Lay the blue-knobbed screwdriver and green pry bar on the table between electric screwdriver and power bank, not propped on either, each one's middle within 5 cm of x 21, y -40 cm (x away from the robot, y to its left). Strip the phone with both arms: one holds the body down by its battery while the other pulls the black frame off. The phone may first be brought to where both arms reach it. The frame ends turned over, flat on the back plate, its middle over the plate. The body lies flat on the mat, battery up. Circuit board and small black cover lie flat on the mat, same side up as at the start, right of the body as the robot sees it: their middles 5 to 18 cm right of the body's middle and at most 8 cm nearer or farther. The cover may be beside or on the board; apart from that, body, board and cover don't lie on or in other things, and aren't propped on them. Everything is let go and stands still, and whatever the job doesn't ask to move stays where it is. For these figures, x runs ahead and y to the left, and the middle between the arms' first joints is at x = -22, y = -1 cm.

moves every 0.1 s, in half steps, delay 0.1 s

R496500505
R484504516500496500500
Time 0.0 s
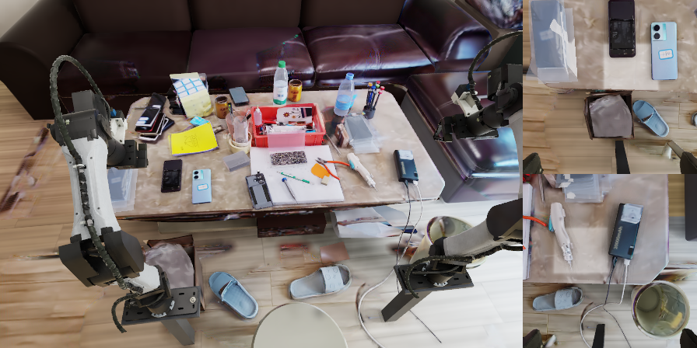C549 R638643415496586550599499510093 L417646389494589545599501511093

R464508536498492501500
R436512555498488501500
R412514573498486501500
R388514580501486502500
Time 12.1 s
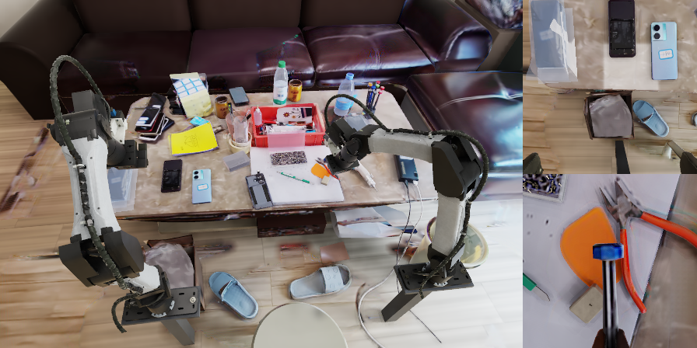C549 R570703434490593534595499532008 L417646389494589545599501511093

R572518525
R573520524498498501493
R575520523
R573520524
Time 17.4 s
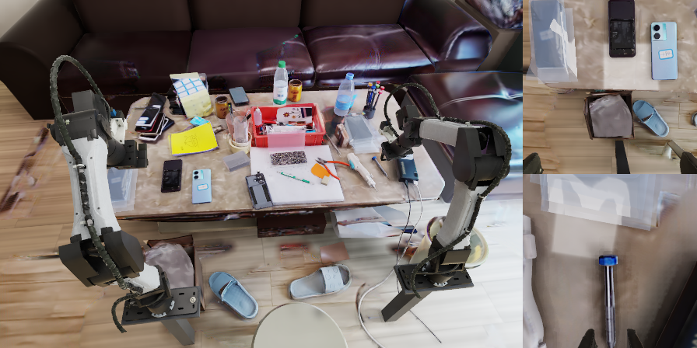C549 R621707453490593534596500528025 L417646389494589545599501511093

R405474474502472499500 L501546536
R404474480504472499500 L500564552507500500500
R407474483506472501500 L502560565514498502500
R409474486506472501500 L500554572518498504500
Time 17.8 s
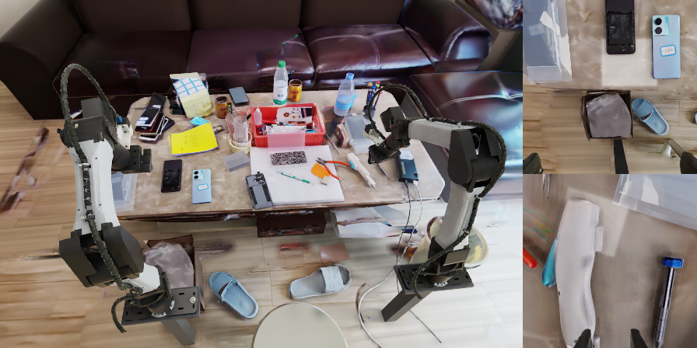C549 R607707449486594530591501540027 L417655392496591542599500510093

R408478485506472501500 L497550576521498505500
R407484483504472502500 L496548577521496505500
R406492479501472502500 L494552578520496503500
R406500479500470500500 L495556580520496503500
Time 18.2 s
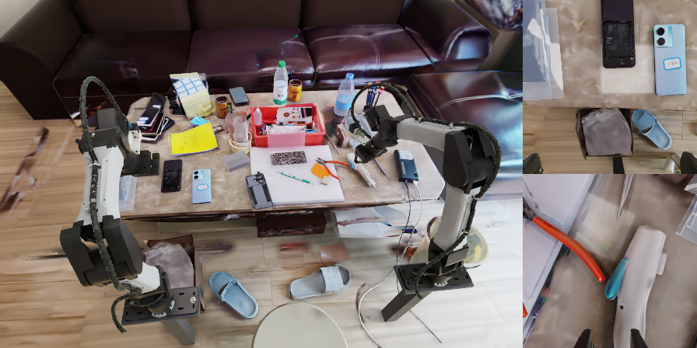C549 R591704447481593530584500554027 L418667401495588547600500510093

R406504479498470501500 L495560580518496502500
R405504477497470500500 L497560578518496504500
R407502476498470501500 L497556581520498503500
R407500476500470500500 L498556580520498503500
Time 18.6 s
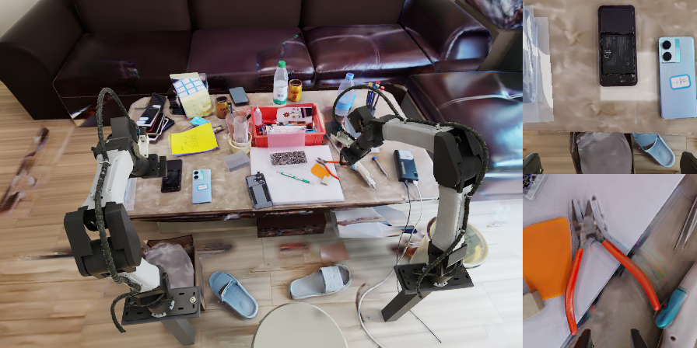C549 R576704445476593527575500566027 L418679410495587550599500510093

R407502473497470500500 L497556578520496503500
R407502476497470500500 L500558579518496504500
R407504473497470500500 L500558579517496503500
R409504472497470500500 L497558578518498502500
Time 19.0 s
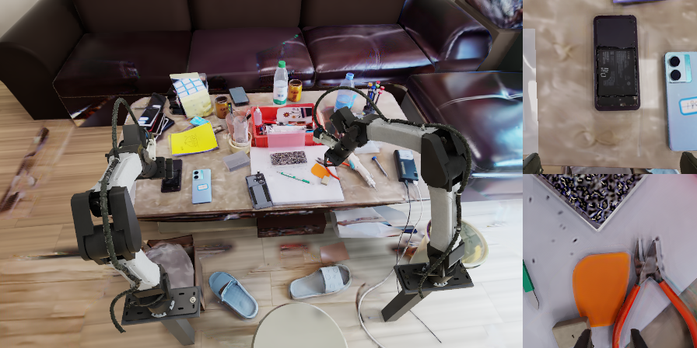C549 R561704443472593524564500577027 L419690419494585553599500511093

R409504469497470500500 L497558576518498502500
R416504472497472500500 L498554570518498502500
R426504472496474498500 L502546565517498503500
R440506474496478498500 L502536558517498503500
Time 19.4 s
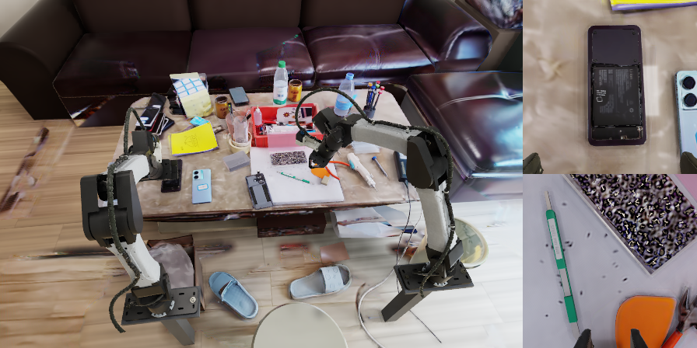C549 R547704440469593520553500585027 L418701427494583556599499511093

R462506478496484498500 L500520542514498502500
R469506478496486498500 L500516534511498502500
R472506478496488498500 L499516530510498503500
R467504482499488498500 L503522528507498503500
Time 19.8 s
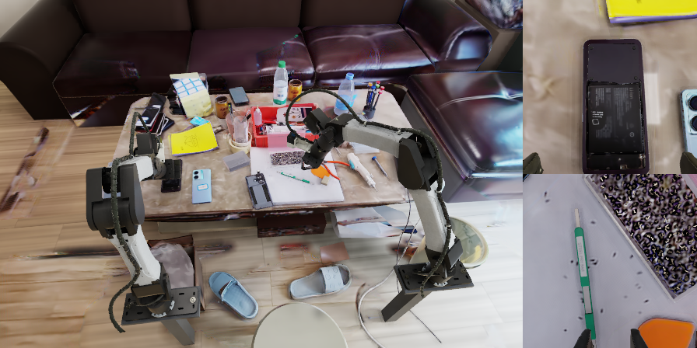C549 R543704439469593518549500587027 L418703432494580559599499511093

R469506480497488500500 L503522525506498501500
R472506481497488500500 L501520522506498501500
R474506484497490500500 L501516522506498501500
R476506483497490500500 L501516522507498503500
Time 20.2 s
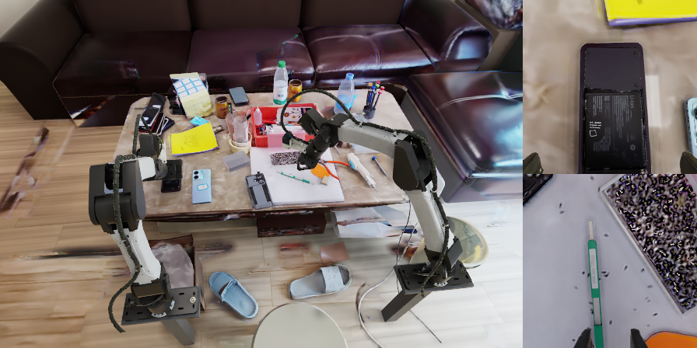C549 R539704439468593517545500589027 L418707434494580560599500511093

R474506481497490500500 L502518520506498501500
R479506481497490500500 L503512518506498501500
R483506483497492500500 L502508513
R488506484497494500500 L501504512
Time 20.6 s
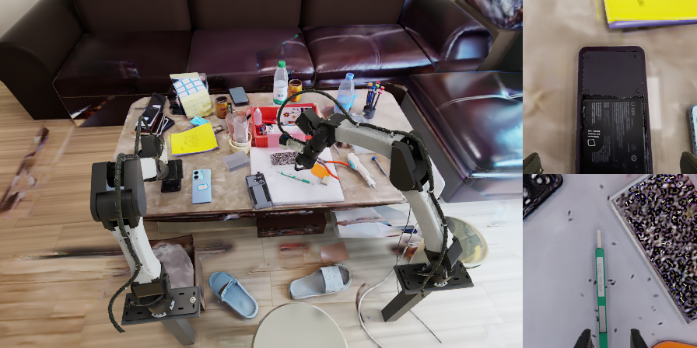C549 R537704438467593516543500590027 L418708436493579561599500511093

R491504487 L501504509
R491504487 L501506509
R491504487 L502506506
R490504490 L502504503
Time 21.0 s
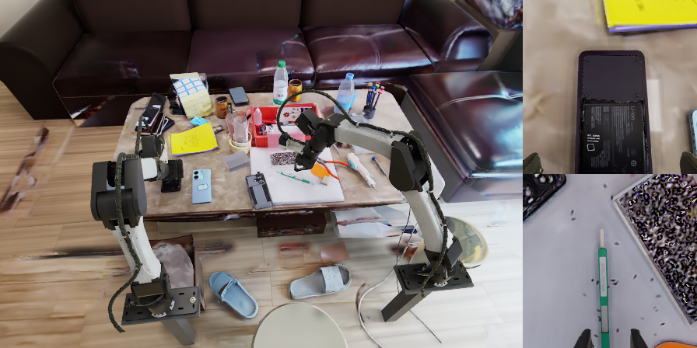C549 R536704438468593515542500591027 L418709437493578562599500512093

R494504492
R498502497
L499502498
L500504497
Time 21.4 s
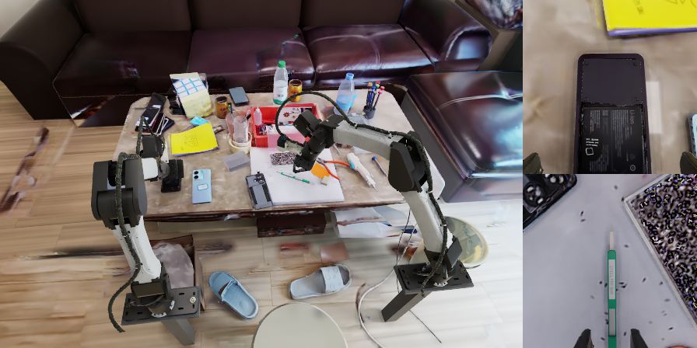C549 R535705436467593514541501591027 L419709437492578563599500512093

L500504497
L500504497
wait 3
R501520502 L500520497
R503540500 L502540496
R503558500 L504554495
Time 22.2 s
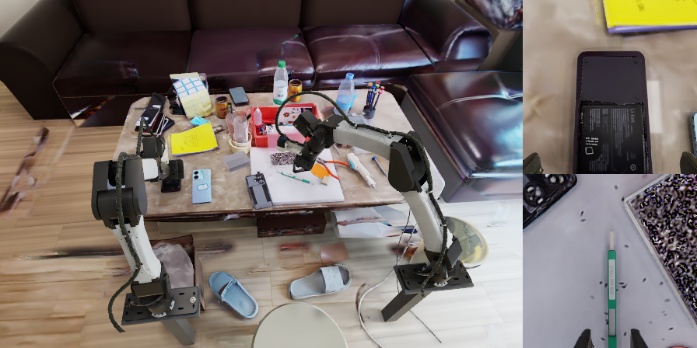C549 R535705436467593514541501591027 L419710437492578562599500512093

R502564503 L503552498
R497550507 L502534506
R496540508 L500518510508498501500
R499534508 L500512510508498501500
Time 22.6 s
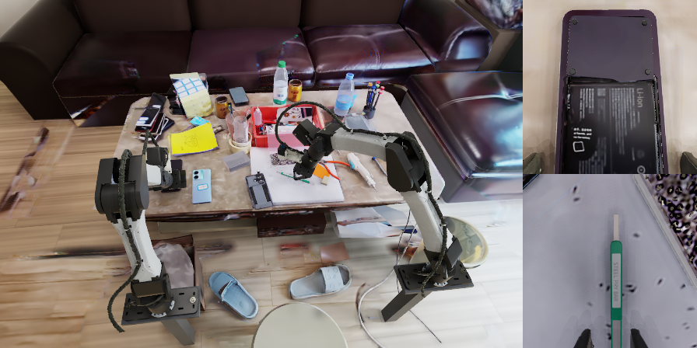C549 R536715435469594512541502591027 L419721435493579560599500512093

R497532507 L500516507506500501500
R497524507 L500516503
R497518507 L500514497
R499516506 L503516490
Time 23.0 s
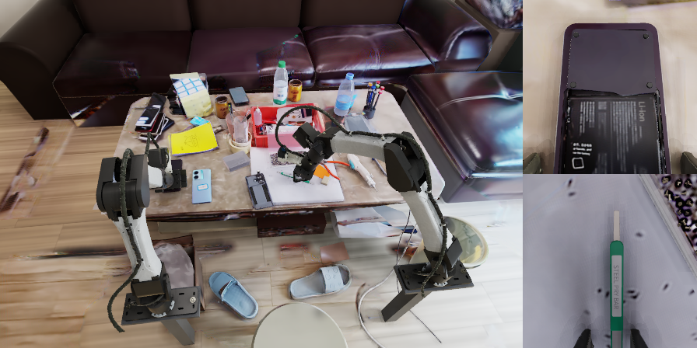C549 R536717435468594513540501591027 L419721437491576564599501513093

R499516506 L503514490
R501518504503500500472 L503514490494500499460
R501516504503500500472 L502514489494500499460
R503518500500500500490 L502514489494500499460
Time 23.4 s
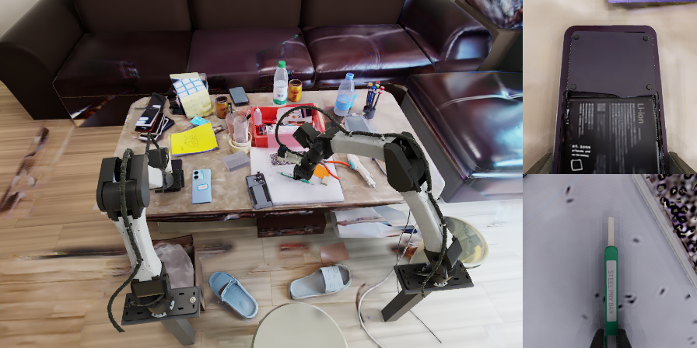C549 R536717436467593514540500591008 L419721437491576564599501513074

R504516499499500498493 L503514488494500499460
R502504503499500498493 L501502492494500499460
R501492504499500498493 L503492493493500497460
R501470504 L501470494493500497490
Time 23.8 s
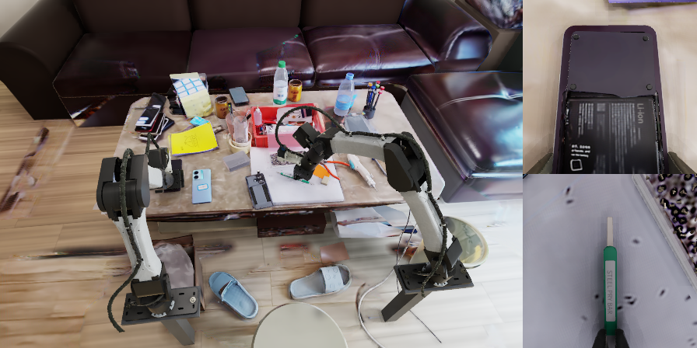C549 R536717436467593514540500592008 L419721437491576564599501513074

R501450504 L502450496493500497490
R501430504 L503428493
R501418502 L502408496
R506438498 L501406504
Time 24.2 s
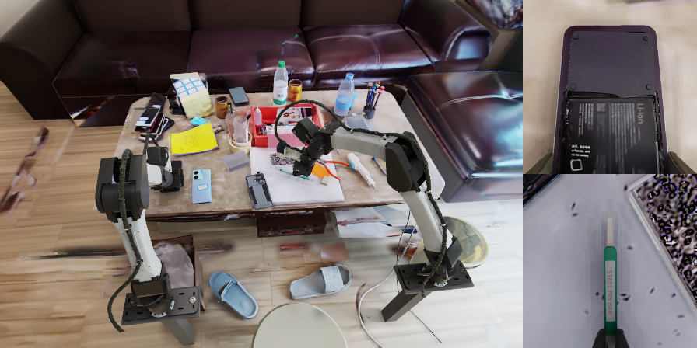C549 R535711437467593514540500592008 L419719435492580559599500513074

R509460496 L498404518511500502490
R510478493 L497406527517500503490
R508480497 L498406531520500503490
R503478500 L496404535521500502490
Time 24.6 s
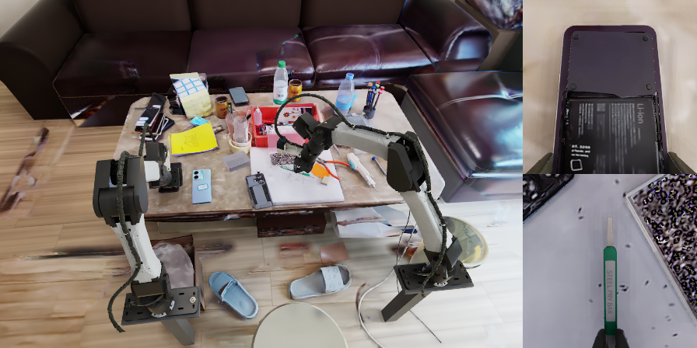C549 R535707436468594513540501592008 L420716431493584554599500513074

R501476502 L496400540524500503490
R501476504 L496398540524500503490
R499478506 L496404540524500503490
R500480503 L495410538524500503490
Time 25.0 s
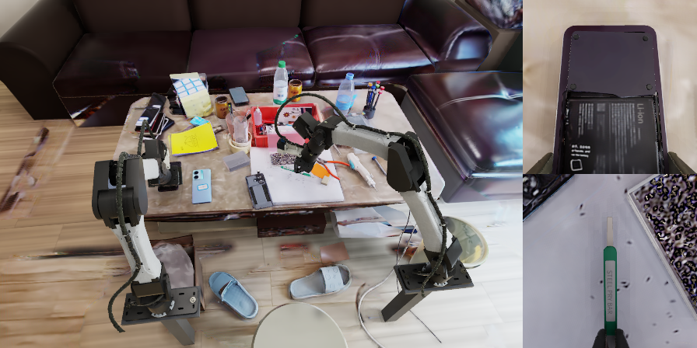C549 R535707436468594512540501592008 L420713432493584553599500513074

R498484501 L495416538524500503490
R498486501 L497418537524500503490
R500486503 L495418538527500503490
R501492502 L496416540527500503490
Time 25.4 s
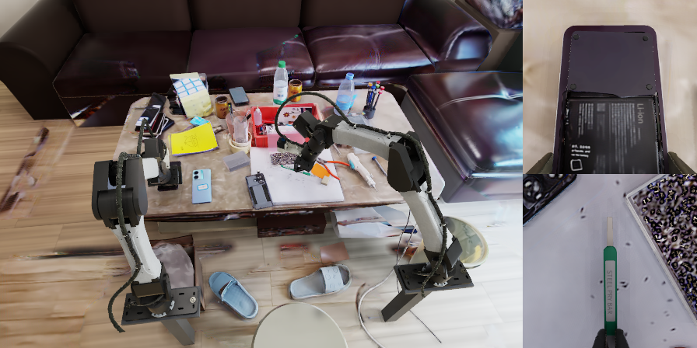C549 R535705436468594513540501592008 L420713431493584553599500513074

R500496500 L495424538524500503490
L498444531518500502490
L499476516510500500490
hold
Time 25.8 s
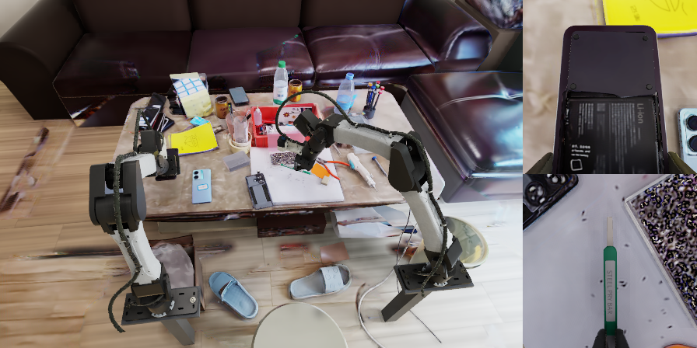C549 R535704436467594514540501592008 L419702437492578562599500513074

L500510497
L500510497
L500510497
L499512496
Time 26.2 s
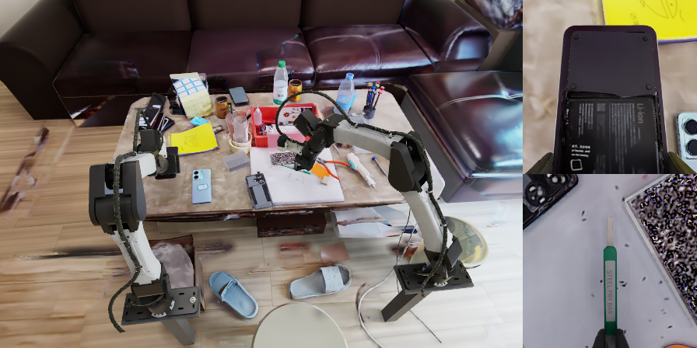C549 R535704436467594514540501592008 L419701437491577563599500513074

L499512496
L501512494
L499510496
L500508497
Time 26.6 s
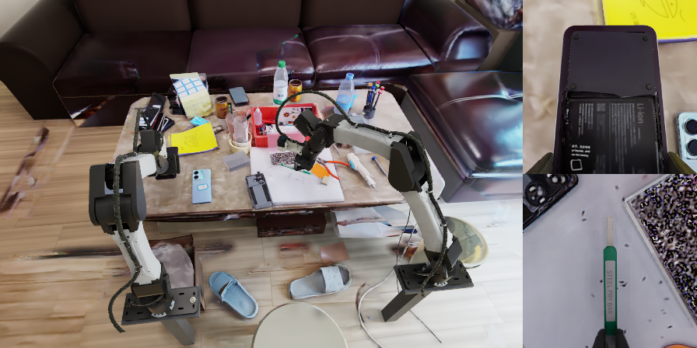C549 R535704436467594514540501592008 L419702437492577563599500513074

L500506497
L499506498
L499506498
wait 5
L528504495
L557504491
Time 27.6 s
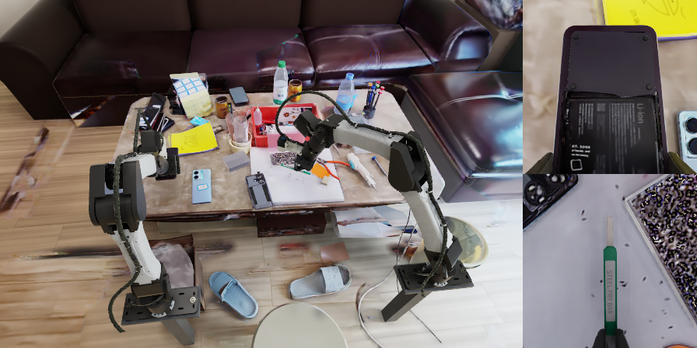C549 R535704436467594514540501592008 L419703436492578562599500513074

L582502488
L592492488
L582482491504492502490
L575474491507488503490
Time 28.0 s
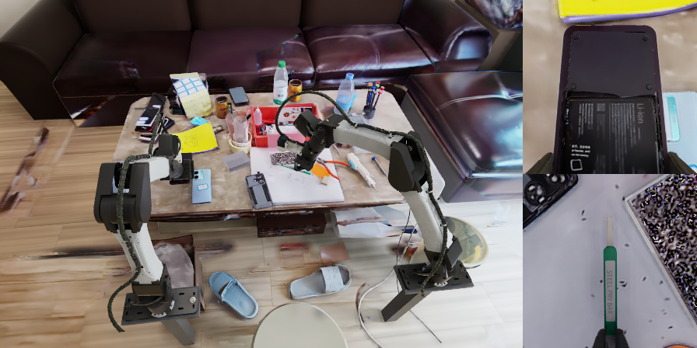C549 R535704436467594514540501592008 L435707434495580560600500509074

R528502505500510500493 L571472489507488503490
R557502511500518500493 L571472486507488503490
R578498516500526500493 L570472484507488503490
R584486531505532504493 L569474483504486502490
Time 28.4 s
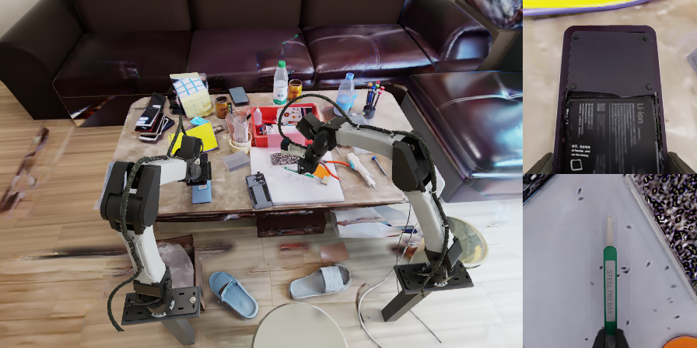C549 R543707435470595512544502590008 L450706433494579561600500510074

R579480535508534504493 L569476483504486502490
R576486531508532504493 L567474484502486503490
R574490528507532503493 L569474490505486504490
R579494527504532502493 L570476494503486505490
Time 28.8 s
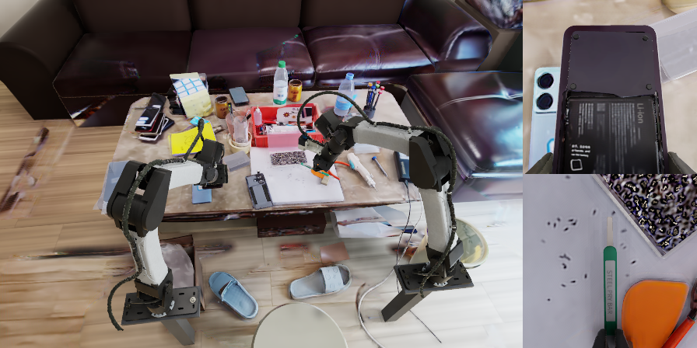C549 R556706438472594518558501582008 L464705429494578562599499511074

R581494528504534502493 L569486493502486506490
R581492528504534502493 L566492490499486506490
R580492526506534501493 L564492486499486506490
R580492526506532501493 L565490488500486507490
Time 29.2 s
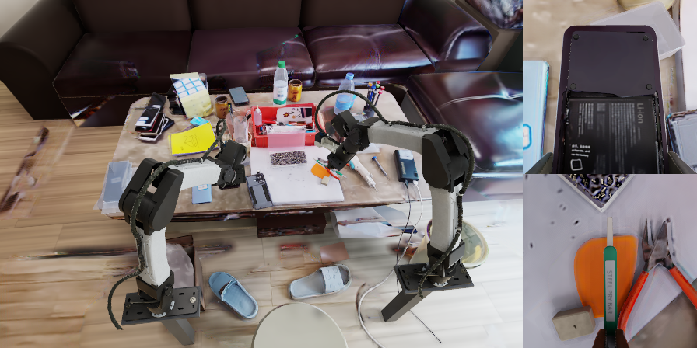C549 R570706441475594523570501571008 L479705428494578562599498512074

R582494525504532502493 L567488487500488507490
R583496524504532502493 L567490487499488508490
R583496524503532500493 L563490485500488510490
R582496522503532500493 L563492485500486510490
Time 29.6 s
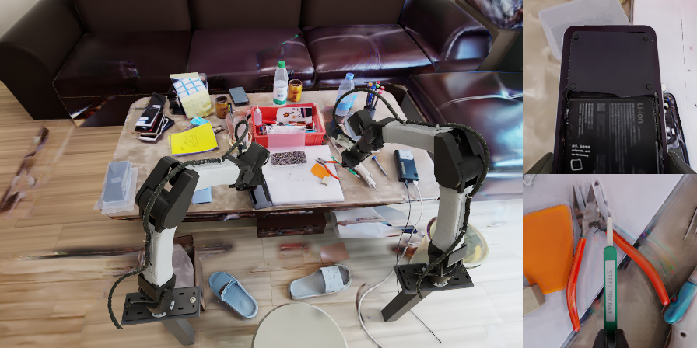C549 R584706444479594527580501560008 L494704427494578562599497513074

R581496523504532499493 L560492484500486510490
R584496521504532499493 L560492484501488512490
R585496523503532500493 L559492483499488513490
R585496523503532500493 L558492481499488513490
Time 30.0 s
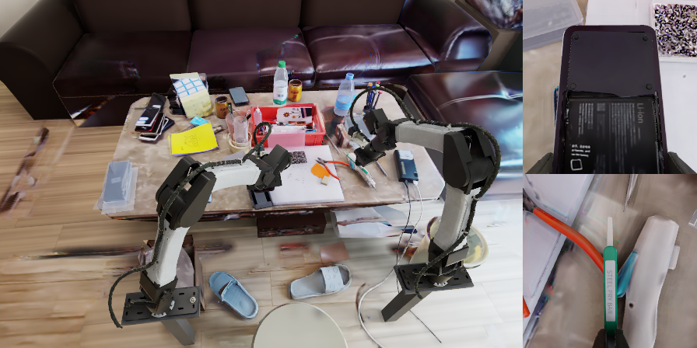C549 R597707446483594530588501547008 L509705425494578562599496514074

R587500522503532500493 L558492481499488513490
R584504518502532499493 L554494479500488514490
R568522516502526499493 L543506481500488517490
R549534514502520499493 L530518483500490517490
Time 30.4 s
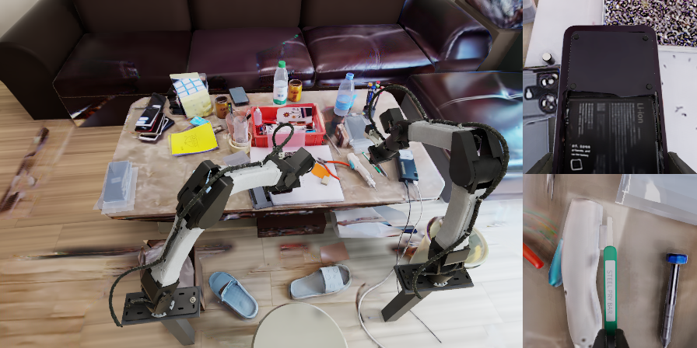C549 R609707449487594532594501534008 L522705423494578562599495516074

R529536509502512499493 L507520485500490517490
R514538510502508499493 L486524490500490517490
R507542510502506499493 L478520496502492516490
R506546508 L478516501505494514490
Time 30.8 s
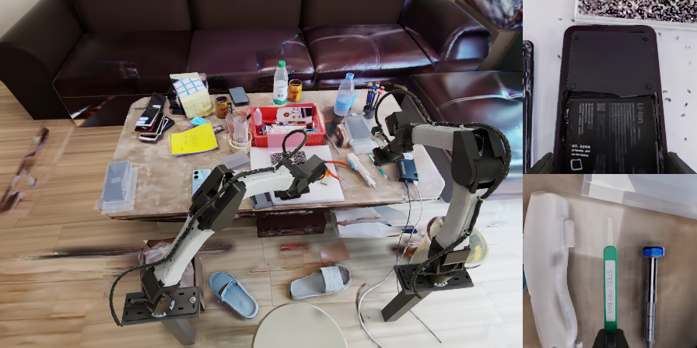C549 R613711449489593535596501529008 L528711421492580560598497518074

R506548505 L478516501505494514490
R506544505 L478518501505494514490
R506536505 L477518499503496515490
R507536503 L476520497503496515490
